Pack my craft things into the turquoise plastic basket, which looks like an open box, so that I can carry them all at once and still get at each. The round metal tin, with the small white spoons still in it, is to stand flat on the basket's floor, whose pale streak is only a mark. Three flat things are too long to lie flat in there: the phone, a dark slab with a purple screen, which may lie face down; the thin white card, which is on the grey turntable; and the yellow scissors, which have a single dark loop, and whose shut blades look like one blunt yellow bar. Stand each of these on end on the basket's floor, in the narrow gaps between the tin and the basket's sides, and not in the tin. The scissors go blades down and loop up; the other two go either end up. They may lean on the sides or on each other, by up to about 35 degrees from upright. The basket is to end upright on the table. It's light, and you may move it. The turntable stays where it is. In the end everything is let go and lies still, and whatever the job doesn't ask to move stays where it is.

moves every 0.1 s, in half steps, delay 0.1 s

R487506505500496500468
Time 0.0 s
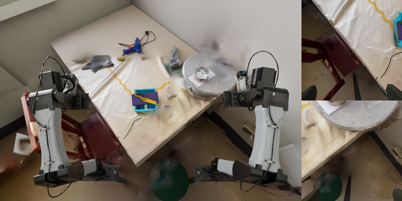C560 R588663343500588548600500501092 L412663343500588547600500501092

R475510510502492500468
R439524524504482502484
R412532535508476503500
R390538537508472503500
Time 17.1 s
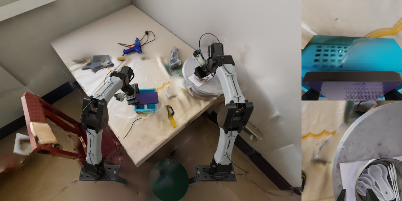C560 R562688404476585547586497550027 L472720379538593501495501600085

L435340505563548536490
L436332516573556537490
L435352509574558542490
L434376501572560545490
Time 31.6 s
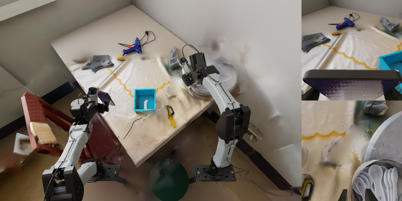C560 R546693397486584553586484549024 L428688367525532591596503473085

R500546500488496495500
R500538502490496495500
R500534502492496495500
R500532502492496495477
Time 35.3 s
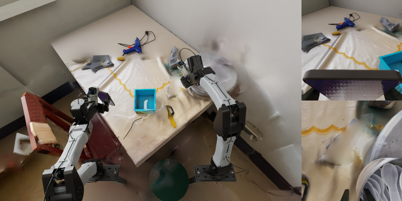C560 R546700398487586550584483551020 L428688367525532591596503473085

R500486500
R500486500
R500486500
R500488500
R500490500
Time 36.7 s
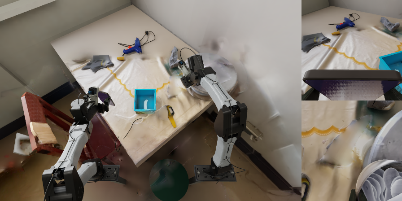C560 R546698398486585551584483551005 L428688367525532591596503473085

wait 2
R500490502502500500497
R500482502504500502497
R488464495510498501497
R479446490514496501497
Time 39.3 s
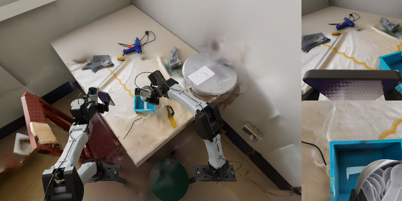C560 R485709370447584515505486599005 L428688368525532591596503473085

R482514494498494502497
R488510497
R494502501
R498498504
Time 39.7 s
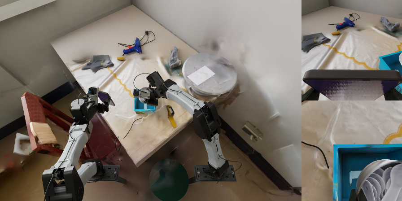C560 R483712369447584512502488599005 L428688368525532591596503473085

R498498504
hold
hold
hold
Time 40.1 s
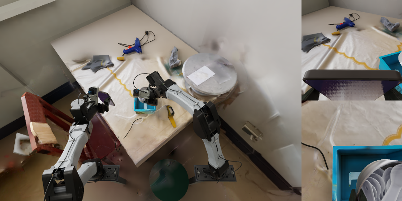C560 R483711369446583512502487599005 L428688368525532591596503473085

R500502502498500500497
R500504502
R496510502494498497497
R496516502492498497497
R496528502490496495497
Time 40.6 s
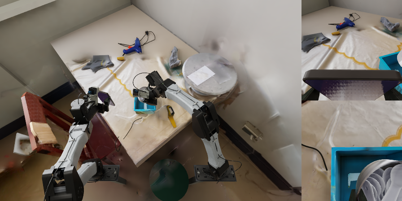C560 R482712370446584511502488599005 L428688368525532591596503473085

R498538500487496493497
R500550500487496491497
R500560500489496491497
R504564498491496491497
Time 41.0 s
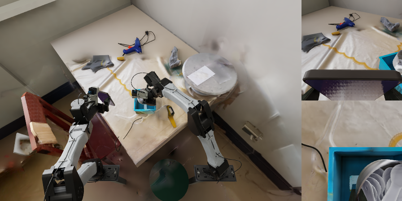C560 R481720371450586505500494600005 L428688368525532591596503473085

R504564496491496491497
R504556498493498493497
R504548500495498493497
R502534500
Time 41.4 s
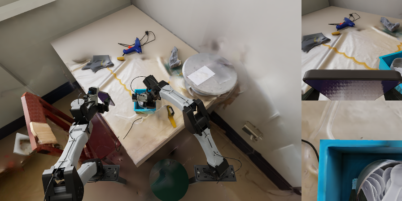C560 R481730370454589500498499600005 L428688368525532591596503473085

R502524500
R502514500
R504514498
R507514495
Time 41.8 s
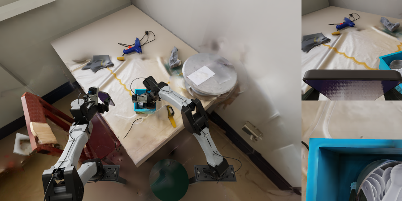C560 R481731371453588500498498600005 L428688368525532591596503473085

R509514495496498496497
R509514493496498496497
R507514495
R507510495
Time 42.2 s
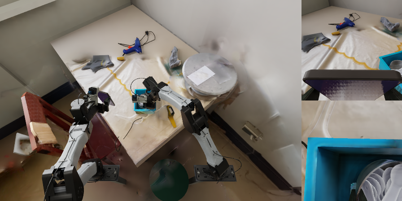C560 R481732371454589500497498600005 L428688368525532591596503473085

R507508495
R506506497
R504504498
R504504498
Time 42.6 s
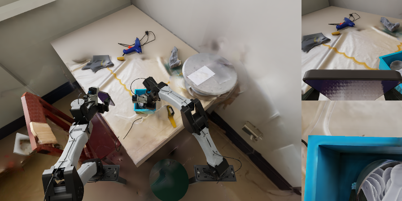C560 R481733370454589499497499600005 L428688368525532591596503473085

R502504500
hold
hold
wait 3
R502500500500502500514
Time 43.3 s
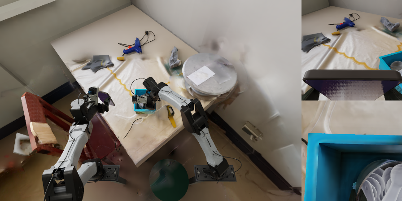C560 R481733370455589499497500600005 L428688368525532591596503473085

R502500500500502500508
hold
hold
R502492500
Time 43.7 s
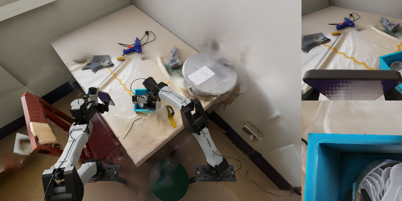C560 R481733370455589499497500600012 L428688368525532591596503473085

R502484500502500502500
R502460500506500505500
R500438500507500507500
R500412498511500509500
R500388498515500512500
R517378514513510511540
R538388526509520509540
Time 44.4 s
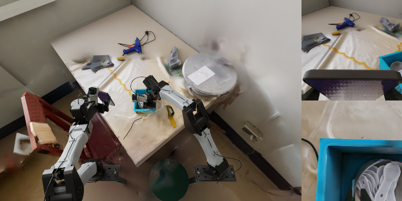C560 R482724370452588502497496600032 L428688368525532591596503473085

R571410551500540502534
R603422577492558495515
R613426574487570485507
R608428563486572478500
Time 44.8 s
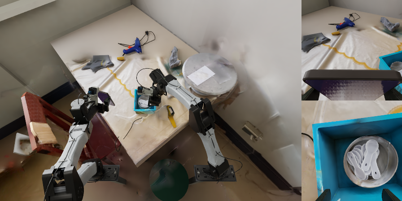C560 R496716378458591506520503598065 L428688368525532591596503473085

R592464529481574472500
R580504508477574468500
R574548485475580467500
R570566479479586472500
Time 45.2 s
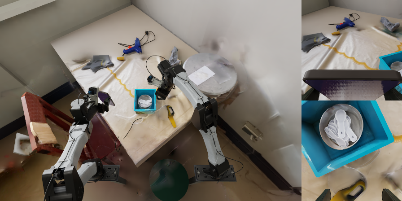C560 R509712379475597507553508584065 L428688368525532591596503473085

R572576465481592474500
R570556459488592477500
R558526468498584482500
R549510475501574486500
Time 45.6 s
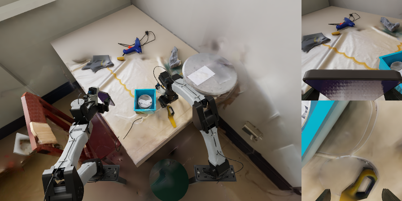C560 R520731371492600499584507554065 L428688368525532591596503473085

R536498486505556490500
R527492491505542492500
R516480500509526495500
R510470505510516499500
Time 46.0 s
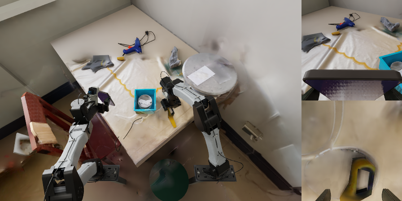C560 R524735368498600498594503534065 L428688368525532591596503473085

R507466509510510499500
R505466507510506501500
R505466507510504501500
R505466507510504501500
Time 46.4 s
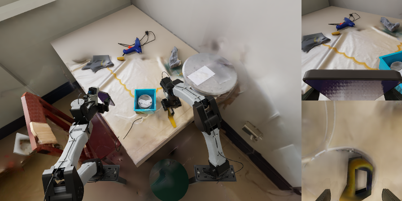C560 R524735368498600499595502531065 L428688368525532591596503473085

R503470506508502501500
R504484504
hold
R502504500
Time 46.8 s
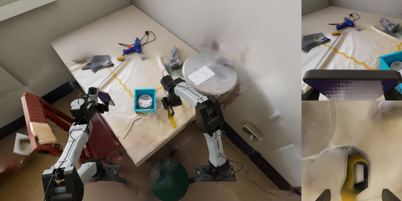C560 R524731369498600503595501530065 L428688368525532591596503473085

R502504498
R502504500
R500504498
R500504498
R500504498
R500504500
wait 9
R500508502
R500514504
R501528506498502498500
R501542506496502496500
R499552506496502496500
R499552506496502496500
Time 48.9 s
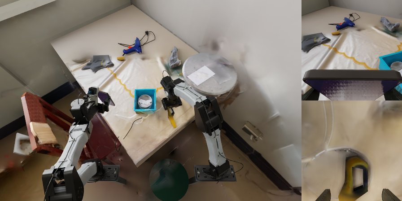C560 R524735370499600501596501529065 L428688368525532591596503473085

R500540504
R502532502496502496500
R502522500
R500518502
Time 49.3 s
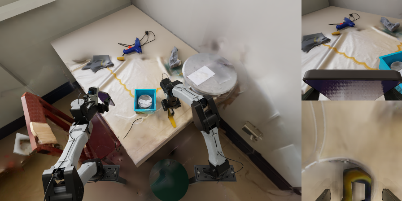C560 R524740370501600498596500529065 L428688368525532591596503473085

R500512504
R500508504
R500508504500500498460
R500508504500500498460
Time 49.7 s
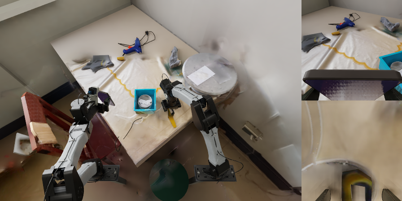C560 R524741370501600498596500529046 L428688368525532591596503473085

R500508504502500498475
R500508504502500498481
R500508504500500498481
R500508502500500498481
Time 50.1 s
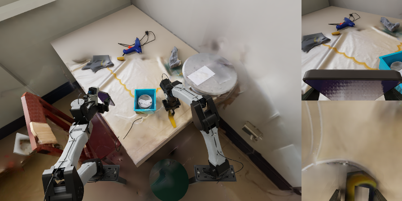C560 R524741370501600498596500529040 L428688368525532591596503473085

R500500502502500500490
R500490502
R498462502508500501490
R496434504514500501490
R487390507530500497490
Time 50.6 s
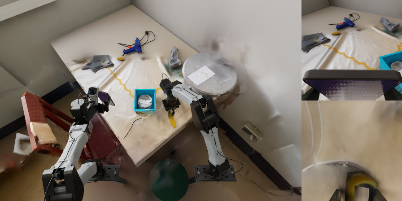C560 R525741370501600499596499528040 L428688368525532591596503473085

R481346510545500494490
R467310511557500492490
R463300508561500490490
R460314516565502493490
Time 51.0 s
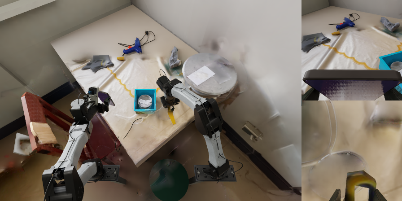C560 R520722372507598521595487528040 L428688368525532591596503473085

R462326520567504493490
R455344528571504497490
R444352535574504499490
R436366540578502504490
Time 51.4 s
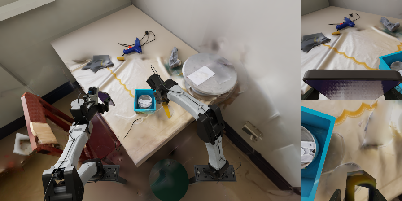C560 R510705377510585551594475523040 L428688368525532591596503473085

R429378543580502506490
R425400545580502508490
R426430541576502504490
R426456541572500499490
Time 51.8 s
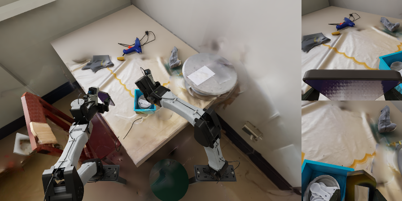C560 R492689389500552586598482511040 L428688368525532591596503473085

R424488541567500491490
R436520532550502481490
R445534523537502476490
R463520510525500476490
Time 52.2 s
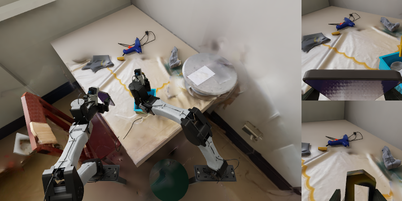C560 R478688398499516599599486503040 L428688368525532591596503473085

R471494505518500484490
R482472498511498489490
R486458495509498495490
R487460491506496499490
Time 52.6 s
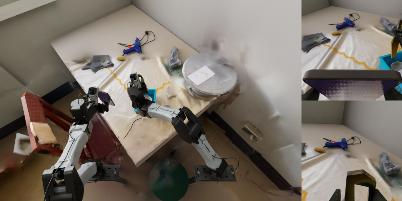C560 R476692400501510599598478501040 L428688368525532591596503473085

R487464491506496501490
R487466491504496500490
R487468491
R489470491
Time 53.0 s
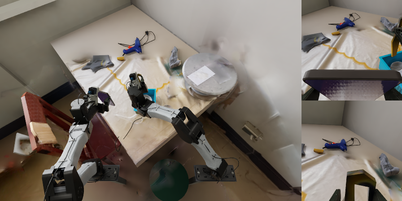C560 R475690399501509600598478501040 L428688368525532591596503473085

R495476493
R498480498
R502480500
R502480500
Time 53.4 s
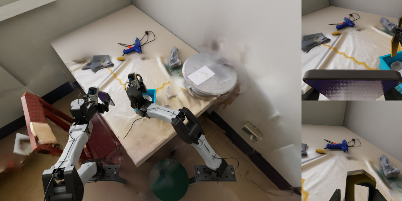C560 R474689399500509600597477502040 L428688368525532591596503473085

R502482500
R502482498
R502482498
R502484500
R502486500
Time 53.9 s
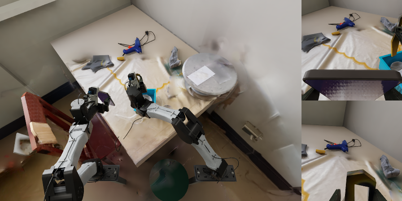C560 R474688399500509600597477502040 L428688368525532591596503473085

R500494500
hold
hold
hold
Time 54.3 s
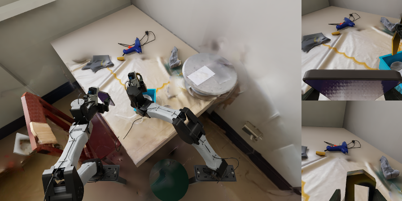C560 R474687398500508600598478502040 L428688368525532591596503473085

R500506502
R498510502498498500490
R496524502496498500490
R494540503494498499490
R491560505492498497490
R489580507491498493490
R489600509491498491490
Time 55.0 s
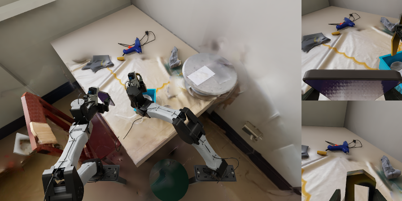C560 R474688398499509600598478503040 L428688368525532591596503473085

R487620509489498487490
R487628509487498487490
R491624507487500485490
R493604505491500489490
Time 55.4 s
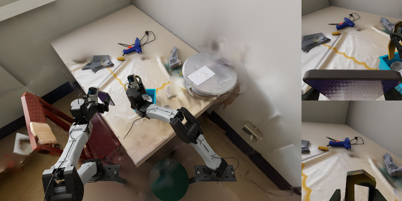C560 R472696399497512599597476505040 L428688368525532591596503473085

R495590506493500491490
R498580504493500491490
R498576504493500491490
R498574504493500491490
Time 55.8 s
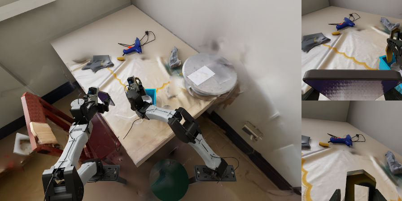C560 R472699399497512599597475506040 L428688368525532591596503473085

R498574504493500491490
R498572504493500491490
R498570504493500491490
R500570504493500491490
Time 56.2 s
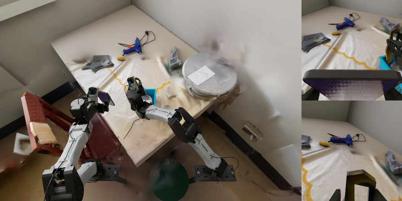C560 R472700400497512599597475506040 L428688368525532591596503473085

R500562502493500491490
R502540500496500496490
R502514500
hold
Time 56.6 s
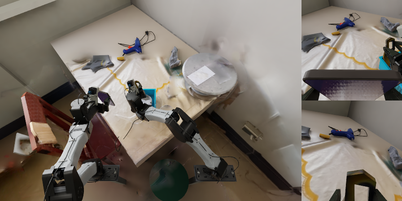C560 R471707400497515599596473507040 L428688368525532591596503473085

R502504498
R502504498
R502504498
R504504498
R504504498
R502504498
hold
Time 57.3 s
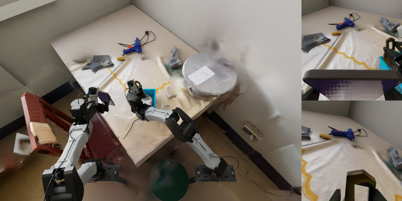C560 R471708400497515599596472507040 L428688368525532591596503473085

hold
hold
R502500500500500500523
R502498500500500500523
R500498500500500500517
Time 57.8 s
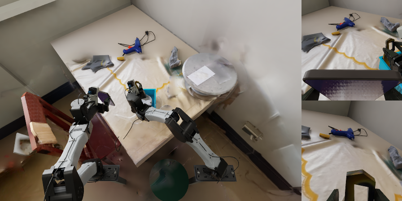C560 R472708400497515599596472507061 L428688368525532591596503473085

hold
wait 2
R500490500
R500482500
R500458500
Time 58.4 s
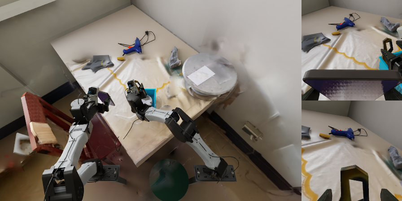C560 R472709399497516599596472507062 L428688368525532591596503473085

R500434500
R502406498504502504530
R504374496507502509530
R535382471504504502515
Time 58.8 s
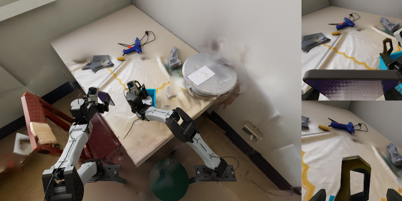C560 R473709399499521598593465509091 L428688368525532591596503473085

R568404445497506494500
R605444438486508477500
R620476450477510466500
R631492473472512455500
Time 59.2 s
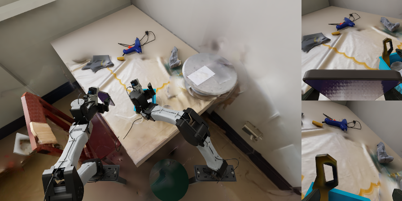C560 R486702389503530595588454511092 L428688368525532591596503473085

R641492494469514449500
R651486513469514445500 L514500497502496498490
R651480519467514444500 L529498495502494496490
R649482519466512440500 L566494487505488492490
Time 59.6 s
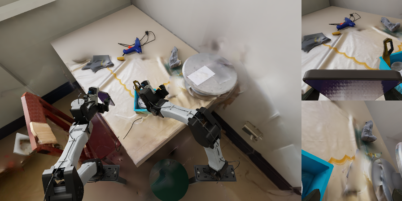C560 R511706388524547585569431519092 L429687368524531592596503474085

R645480521466510440500 L597494478505482488490
R638470524468508442500 L613494473508472485490
R638464522470508441500 L605494476508462483490
R618464528479504454500 L595500479506452482490
